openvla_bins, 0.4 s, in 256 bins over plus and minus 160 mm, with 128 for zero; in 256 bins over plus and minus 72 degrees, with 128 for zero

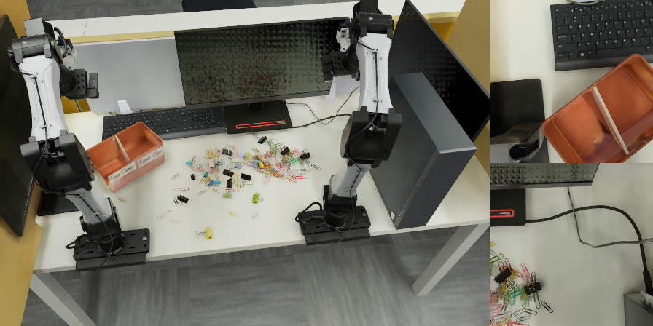R 269 -236 1068, -4 21 98, 99 -9 6, 95. L -436 -176 1019, -4 19 98, 100 -8 6, 95. Camera 977, 0 -64 -76

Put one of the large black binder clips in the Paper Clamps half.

128 128 128 128 128 128 255 152 151 138 121 135 130 255
